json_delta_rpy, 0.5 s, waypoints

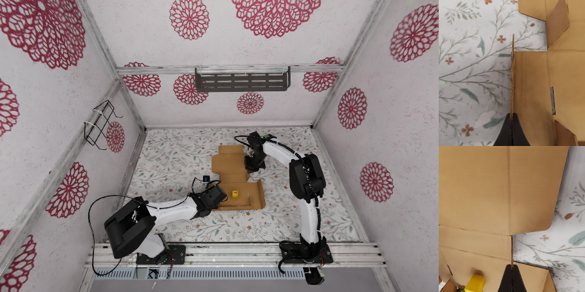R 377 -103 52, -3 24 -97, 1 -97 -24, 2. L 239 111 42, 59 -1 -81, 0 -100 1, 2. Camera -126 41 891, 63 1 -78, -1 -100 -2

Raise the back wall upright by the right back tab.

{"right": {"position": {"x": 0.2, "y": 10.5, "z": 1.3}, "rotation": {"roll": -15.5, "pitch": 0.0, "yaw": -0.5}, "grip": 0.00}, "left": {"rotation": {"roll": -0.1, "pitch": 0.0, "yaw": 0.0}, "grip": 0.00}}
